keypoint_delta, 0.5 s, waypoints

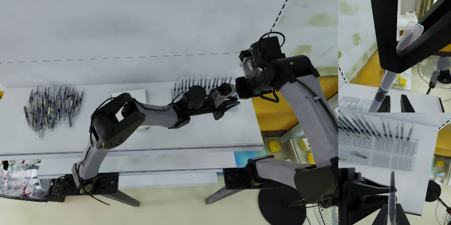R 240 600 394, -10 92 38, 98 2 21, 11. L 234 668 391, 97 11 21, 21 -1 -98, 15. Camera 831, -2 89 46, 100 2 0

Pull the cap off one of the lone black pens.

R495494493520504497498502491 L435484477503515486495486525
